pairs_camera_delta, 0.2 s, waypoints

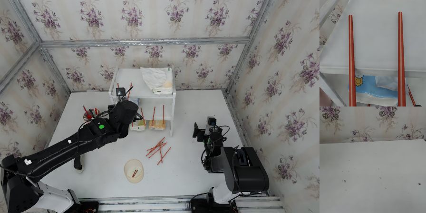R 239 98 895, 1 -63 78, 100 4 2, 93. L -157 -5 737, -11 -48 87, 99 -3 11, 64. Camera 875, 0 -64 -77

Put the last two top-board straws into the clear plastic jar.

R: position x=+0 y=+0 z=+0 | L: position x=+5 y=-23 z=-9 rotation rx=+3.1 ry=+2.6 rz=-1.5 grip=+1
